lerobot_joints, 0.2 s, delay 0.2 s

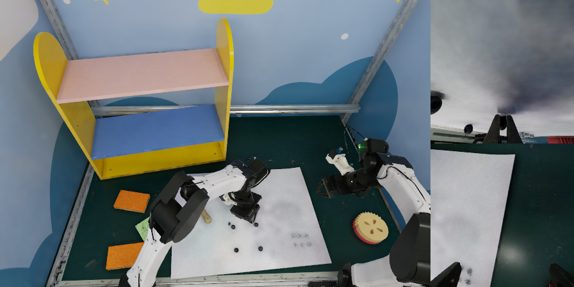R joints -13 83 63 -57 -18 -25, 293 -323 118, 27 25 -93, 26 -95 -18, 92. L joints -49 125 93 -55 22 -98, 234 -54 22, -25 -29 -92, 76 -65 0, 8. Camera -123 97 875, 64 -3 -77, -3 -100 2
{"right_j1.pos": -12.7, "right_j2.pos": 83.3, "right_j3.pos": 62.5, "right_j4.pos": -57.0, "right_j5.pos": -17.9, "right_j6.pos": -25.1, "right_grip.pos": 99, "left_j1.pos": -49.1, "left_j2.pos": 125.0, "left_j3.pos": 93.3, "left_j4.pos": -55.1, "left_j5.pos": 22.5, "left_j6.pos": -98.4, "left_grip.pos": 9}

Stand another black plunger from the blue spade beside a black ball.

{"right_j1.pos": -12.7, "right_j2.pos": 83.3, "right_j3.pos": 62.5, "right_j4.pos": -57.0, "right_j5.pos": -17.9, "right_j6.pos": -25.1, "right_grip.pos": 100, "left_j1.pos": -49.1, "left_j2.pos": 124.8, "left_j3.pos": 92.8, "left_j4.pos": -54.8, "left_j5.pos": 22.4, "left_j6.pos": -98.5, "left_grip.pos": 32}
